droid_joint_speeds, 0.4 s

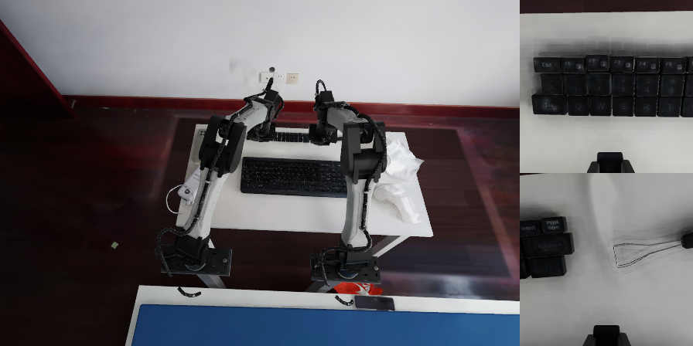R joints 8 129 96 -45 3 12, 471 -175 52, 22 -3 -98, -8 -100 1, 13. L joints -23 138 111 -51 -8 -22, 481 54 45, 24 4 -97, 0 -100 -4, 13. Camera -198 30 952, 50 2 -87, 5 -100 1

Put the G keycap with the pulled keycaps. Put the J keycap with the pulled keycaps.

[0.01, 0.07, -0.03, 0.10, 0.01, -0.01, 0.91, 0.00, 0.04, -0.05, 0.09, 0.00, 0.00, 0.91]
